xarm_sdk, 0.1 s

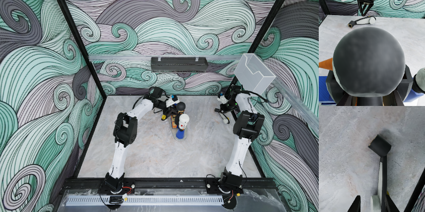R 489 -433 86, 24 2 -97, 31 -95 5, 29. L 430 -51 165, 2 -87 -50, -100 -4 3, 50. Camera -138 68 869, 66 -1 -75, 0 -100 0
right.set_servo_cartesian([488.8, -432.9, 85.9, 176.8, -13.4, 18.9])
right.set_gripper_position(253)
left.set_servo_cartesian([430.1, -51.3, 165.0, 176.2, -60.1, -84.2])
left.set_gripper_position(431)

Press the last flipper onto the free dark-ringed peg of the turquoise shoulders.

right.set_servo_cartesian([488.9, -449.0, 69.5, 175.4, -11.4, 17.6])
left.set_servo_cartesian([430.1, -51.3, 165.0, 176.4, -60.2, -84.3])
